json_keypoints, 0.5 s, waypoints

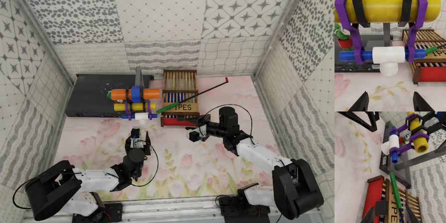R 305 -93 177, 45 83 -32, 59 -1 80, 39. L 288 117 142, 98 -7 -18, -8 -100 0, 56. Camera -138 5 928, 57 -1 -82, -5 -100 -2
{"right": {"points": [251.6, -192.9, 216.3, 287.9, -92.7, 153.8, 323.0, -93.2, 201.2]}, "left": {"points": [170.4, 125.7, 163.8, 285.2, 79.2, 141.9, 290.9, 154.5, 142.0]}}

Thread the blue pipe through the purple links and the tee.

{"right": {"points": [248.0, -194.7, 221.5, 282.8, -92.7, 160.8, 318.0, -93.4, 209.2]}, "left": {"points": [170.4, 125.7, 163.9, 285.2, 79.1, 141.9, 290.9, 154.6, 142.0]}}
